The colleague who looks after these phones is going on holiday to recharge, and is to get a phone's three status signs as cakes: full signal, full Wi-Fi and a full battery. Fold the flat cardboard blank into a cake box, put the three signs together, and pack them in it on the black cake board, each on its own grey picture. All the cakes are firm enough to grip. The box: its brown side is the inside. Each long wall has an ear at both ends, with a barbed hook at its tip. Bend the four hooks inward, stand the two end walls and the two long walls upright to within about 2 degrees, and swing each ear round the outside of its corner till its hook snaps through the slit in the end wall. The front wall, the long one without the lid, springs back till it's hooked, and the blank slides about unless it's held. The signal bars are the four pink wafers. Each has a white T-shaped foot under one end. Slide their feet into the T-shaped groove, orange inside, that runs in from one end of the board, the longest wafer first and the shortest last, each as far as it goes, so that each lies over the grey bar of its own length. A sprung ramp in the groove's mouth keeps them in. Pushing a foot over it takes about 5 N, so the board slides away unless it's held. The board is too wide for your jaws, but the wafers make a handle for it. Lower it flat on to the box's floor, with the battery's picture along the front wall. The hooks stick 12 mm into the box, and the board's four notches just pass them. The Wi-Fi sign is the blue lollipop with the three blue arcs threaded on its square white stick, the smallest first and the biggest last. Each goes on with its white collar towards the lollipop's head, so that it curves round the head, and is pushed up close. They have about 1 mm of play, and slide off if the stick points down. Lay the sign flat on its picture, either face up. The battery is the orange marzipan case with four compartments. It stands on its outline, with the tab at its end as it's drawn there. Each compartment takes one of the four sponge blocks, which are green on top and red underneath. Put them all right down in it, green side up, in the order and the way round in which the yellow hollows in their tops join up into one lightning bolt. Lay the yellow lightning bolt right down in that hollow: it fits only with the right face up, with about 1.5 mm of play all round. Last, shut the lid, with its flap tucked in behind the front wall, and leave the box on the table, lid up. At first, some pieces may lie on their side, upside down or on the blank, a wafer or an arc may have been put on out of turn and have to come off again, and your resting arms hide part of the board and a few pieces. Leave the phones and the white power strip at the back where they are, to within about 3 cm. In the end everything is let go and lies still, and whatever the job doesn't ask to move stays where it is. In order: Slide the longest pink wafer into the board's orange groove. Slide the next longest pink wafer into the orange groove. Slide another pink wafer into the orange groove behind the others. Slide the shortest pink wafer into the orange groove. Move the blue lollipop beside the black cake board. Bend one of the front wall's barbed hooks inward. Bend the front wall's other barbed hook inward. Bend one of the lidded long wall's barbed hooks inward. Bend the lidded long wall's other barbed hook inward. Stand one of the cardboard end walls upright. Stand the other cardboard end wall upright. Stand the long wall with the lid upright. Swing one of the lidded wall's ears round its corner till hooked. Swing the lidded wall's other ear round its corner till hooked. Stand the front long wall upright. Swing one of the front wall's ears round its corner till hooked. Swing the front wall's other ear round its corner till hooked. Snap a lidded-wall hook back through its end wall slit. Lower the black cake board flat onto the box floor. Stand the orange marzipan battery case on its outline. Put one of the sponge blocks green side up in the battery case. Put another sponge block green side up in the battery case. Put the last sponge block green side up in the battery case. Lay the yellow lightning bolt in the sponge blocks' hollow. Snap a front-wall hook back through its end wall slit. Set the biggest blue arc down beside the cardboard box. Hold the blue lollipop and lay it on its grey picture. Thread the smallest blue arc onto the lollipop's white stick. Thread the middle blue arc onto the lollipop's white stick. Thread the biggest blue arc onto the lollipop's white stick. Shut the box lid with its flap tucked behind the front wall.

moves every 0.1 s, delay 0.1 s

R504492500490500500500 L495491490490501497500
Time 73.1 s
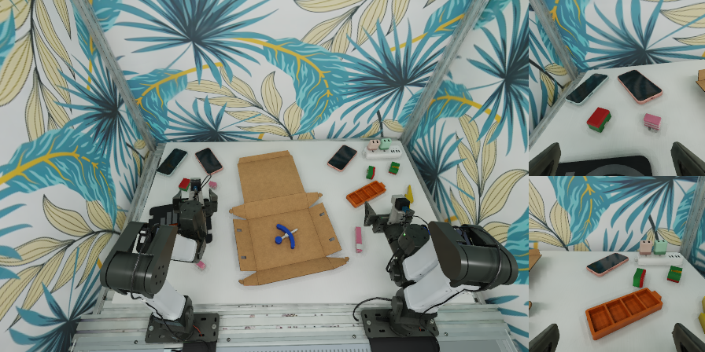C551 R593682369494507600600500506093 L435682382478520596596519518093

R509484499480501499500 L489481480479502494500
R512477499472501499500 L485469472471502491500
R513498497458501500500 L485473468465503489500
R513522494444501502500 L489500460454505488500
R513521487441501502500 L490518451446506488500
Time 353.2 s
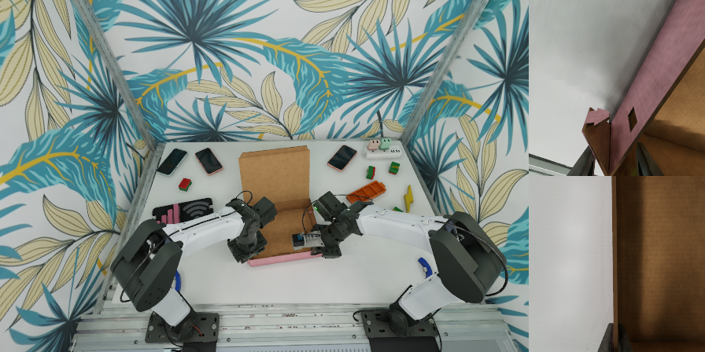C551 R534703333460592493486502599002 L484701330502600502586497552032

R503502499 L501505505499520501490
R503502499 L502505506499520501488
R503502499 L502505506499520501493
R503502499 L503505506500520500491
R503502499 L503505506500520500494
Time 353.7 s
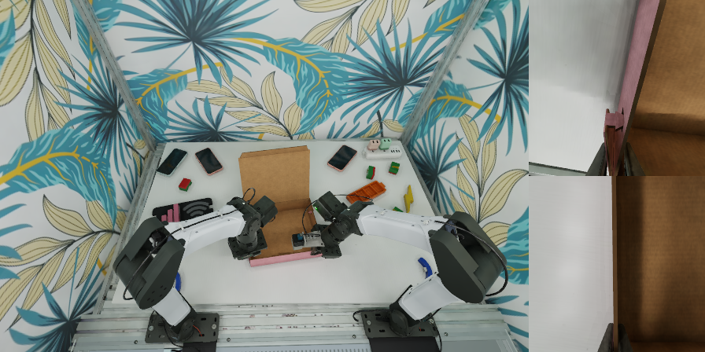C551 R534703333460592493486502599002 L484701330501600501596498529012

R503502499 L503505505500514500500
R503502499 L503505505500508500500
R503502499 L503505505500504500493
R503502499 L503505505500502500493
R503502499 L502505505
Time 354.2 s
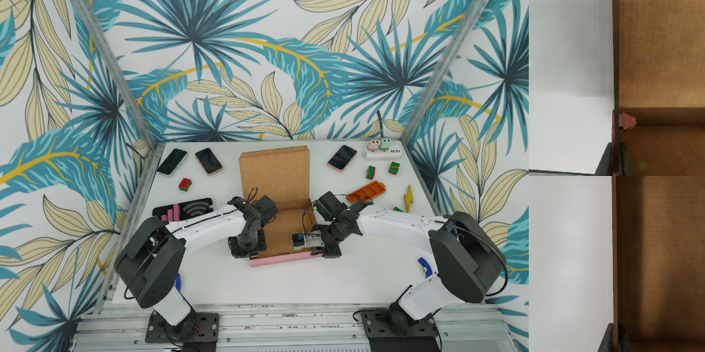C551 R534703333460592493486502599002 L484701331502600500599498515005

R502502498 L502505504
R502502498 L501505503
R502502498 L501505502
R502502498 L500505501
R502502498 L500505501
R502502498 L500505501
R501502498 L500505501
R502502498 L500505501
R502502498 L500505500
R502502498 L500505501
R501502498 L500505501
R501502498 L500505501
R501502498 L500505500
R502502498 L500505501
R502502498 L500505500
R502502498 L500505500
R501502498 L500505501
R502502498 L500505501
R502502498 L500505500
R501502498499500499515 L500505501
R501502498499500499515 L500505501
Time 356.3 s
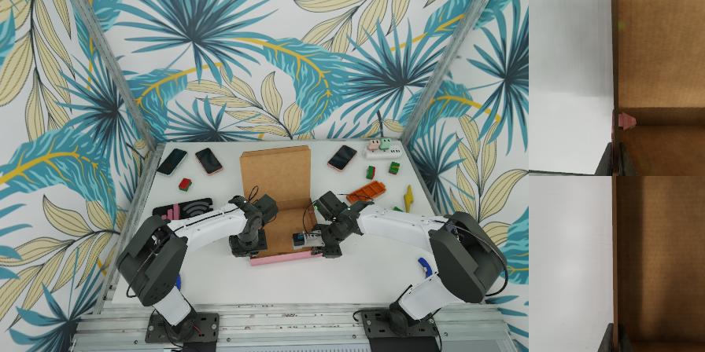C551 R535703333461592493487502599003 L484701331501600500599499514005

R500500498500500500511 L500505500
R500500500500500500500 L498505499
L498505499
L498505499
L498505499
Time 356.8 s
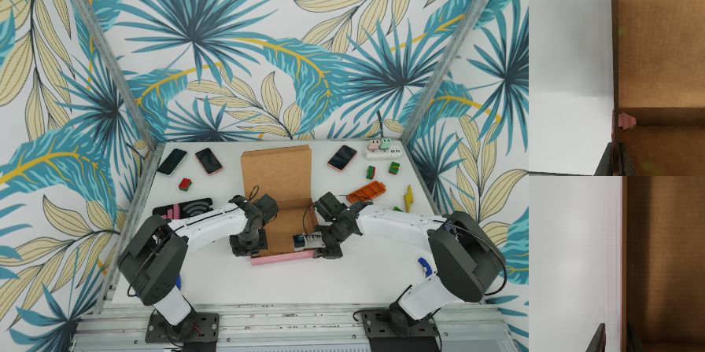C551 R535704332463593492486503599016 L485701332502600500599498514005

L498505499
L498505499
L498505499
L498505499
L498505499
L498505499
L498505499
L498505499
L498505499
L498505499
R499488500 L498505499
R499477499 L498505499
R499466499 L498505498
R497457501 L497505498
R492460502501500505500 L497505498
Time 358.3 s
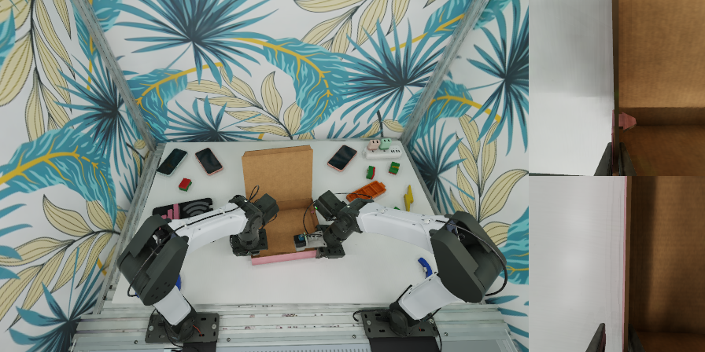C551 R538702332469595491486505599016 L485701332502600500599498513005

R487467502502500508500 L497505498
R483474503502500511500 L496505498499497501496
R480476504503500512500 L496505498499497501496
R480477504503500513500 L496505498499497501496
R480477504503500513500 L496505498499497501496
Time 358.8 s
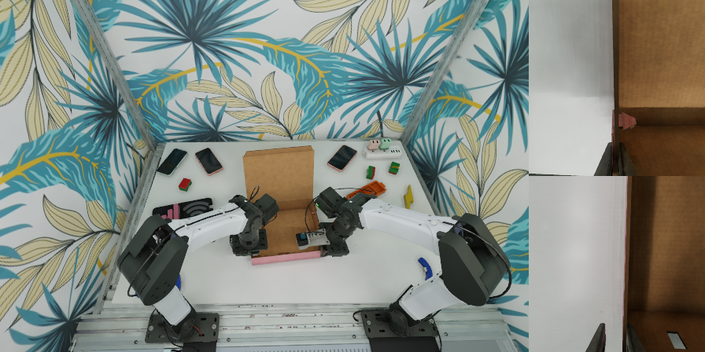C551 R541699331474596490487507599016 L485701332502600500599498511005

R480478505503500512500 L496505498499496501496
R480483505502499511500 L496505498499496501496
R484490504501499509500 L496505498499496501496
R489496502500499506500 L496505498499496501496
R493499502501499504500 L496505498499496501496
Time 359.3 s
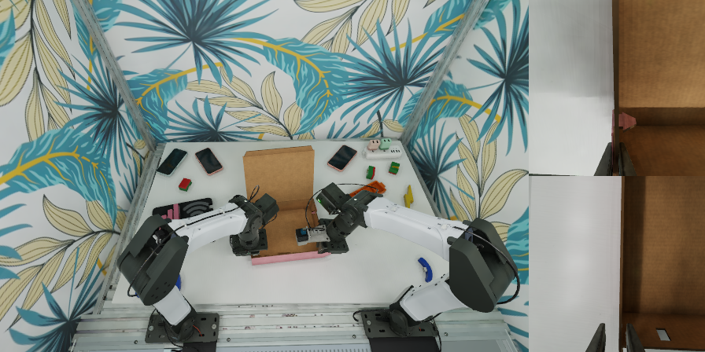C551 R538693332466594491487505599016 L485701332502600500599498511005

R496500503 L496505498499496501496
R498500502 L496505498499496501496
L496505498499496501496
L496505498499496501496
R501502500 L496505498499496501496
